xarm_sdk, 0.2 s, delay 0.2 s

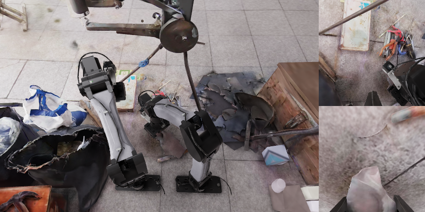R 231 56 50, -2 -2 -100, 69 -73 0, 58. L 278 210 298, 50 -12 -86, 7 -98 18, 0. Camera -154 39 933, 52 1 -86, 3 -100 0
right.set_servo_cartesian([230.7, 55.8, 49.7, -179.9, 1.7, 43.3])
right.set_gripper_position(536)
left.set_servo_cartesian([277.7, 209.8, 297.8, 168.4, -28.6, 9.6])
left.set_gripper_position(0)

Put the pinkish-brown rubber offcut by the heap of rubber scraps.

right.set_servo_cartesian([224.7, 36.8, 58.1, -179.4, 0.4, 65.5])
right.set_gripper_position(439)
left.set_servo_cartesian([277.6, 209.8, 297.5, 168.4, -28.6, 9.6])
